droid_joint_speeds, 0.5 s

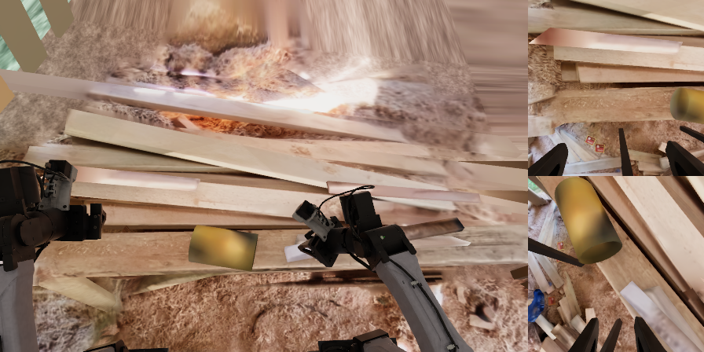R joints 13 72 63 -57 -28 -32, 253 -153 190, 23 55 -80, 80 -58 -16, 35. L joints 12 76 99 -83 7 11, 279 341 315, 49 -1 -87, -2 -100 0, 92. Camera 8 5 979, 48 -7 -88, -4 -100 6

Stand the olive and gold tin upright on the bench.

[0.26, 0.12, -0.23, 0.33, -0.14, -0.15, 0.63, 0.00, 0.00, 0.00, 0.00, 0.00, 0.00, 0.00]
